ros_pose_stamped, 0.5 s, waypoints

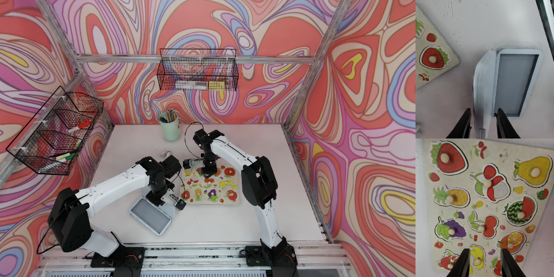R 331 -47 98, -4 12 -99, 100 9 -3, 35. L 194 135 115, -2 2 -100, -83 56 2, 31. Camera -127 -48 895, 65 -1 -76, -1 -100 0
right_pose: {position: {x: 0.3307, y: -0.0465, z: 0.0976}, orientation: {x: -0.673, y: -0.737, z: -0.031, w: 0.058}}
right_gripper: {position: 0.0350}
left_pose: {position: {x: 0.1935, y: 0.1347, z: 0.1150}, orientation: {x: 0.471, y: -0.882, z: -0.012, w: 0.004}}
left_gripper: {position: 0.0310}

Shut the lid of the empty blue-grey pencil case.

right_pose: {position: {x: 0.3307, y: -0.0465, z: 0.0976}, orientation: {x: -0.673, y: -0.737, z: -0.032, w: 0.057}}
right_gripper: {position: 0.0359}
left_pose: {position: {x: 0.1785, y: 0.1445, z: 0.1058}, orientation: {x: 0.469, y: -0.880, z: -0.071, w: 0.033}}
left_gripper: {position: 0.0140}
